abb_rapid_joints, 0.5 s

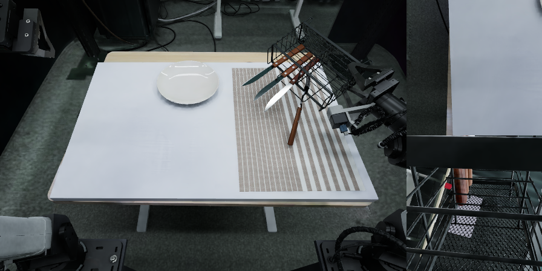R joints -21 98 22 76 -48 -110, 382 -319 152, 89 46 0, -16 30 94, 83. L joints 12 77 99 -84 6 11, 275 349 304, 47 -1 -88, -1 -100 0, 94. Camera -67 40 550, 57 0 -82, 0 -100 0
T_ROB_R: MoveAbsJ [-20.6,98.4,22.1,76.3,-48.2,-109.8], vmax, fine, tool0;
T_ROB_R: g_MoveTo 83.2;
T_ROB_L: MoveAbsJ [12.0,77.1,98.8,-84.1,6.1,11.2], vmax, fine, tool0;
T_ROB_L: g_MoveTo 94.0;

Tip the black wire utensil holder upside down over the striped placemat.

T_ROB_R: MoveAbsJ [-26.1,103.8,38.9,70.1,-53.3,-117.0], vmax, fine, tool0;
T_ROB_R: g_MoveTo 42.7;
